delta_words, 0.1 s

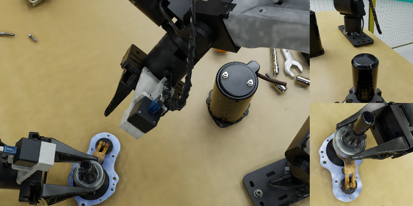R -49 648 243, -62 64 -46, -78 -44 45, 33. L -97 688 165, 99 9 -5, -5 -1 -100, 44. Camera 758, 0 93 38, 100 0 0

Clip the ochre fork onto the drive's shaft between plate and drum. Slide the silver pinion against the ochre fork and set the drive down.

R right 0 open 1 L up 2 near 2 cw 1 close 44
